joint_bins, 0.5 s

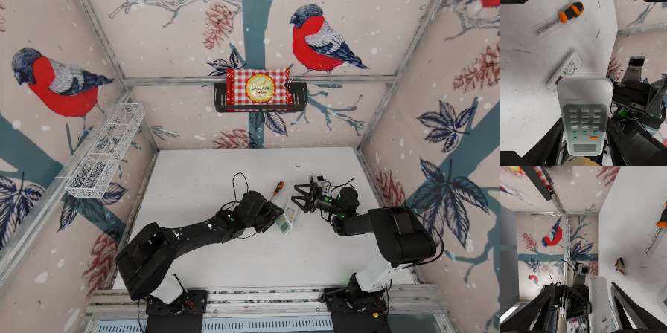R joints 6 97 27 69 -60 89, 334 -125 171, 40 92 0, 0 0 -100, 75. L joints -50 89 50 3 12 -82, 256 -49 137, 36 -74 -57, 25 -52 82, 55. Camera -117 55 875, 64 -1 -77, -1 -100 0

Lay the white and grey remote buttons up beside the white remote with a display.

128 129 128 129 128 128 207 100 174 200 31 105 112 109
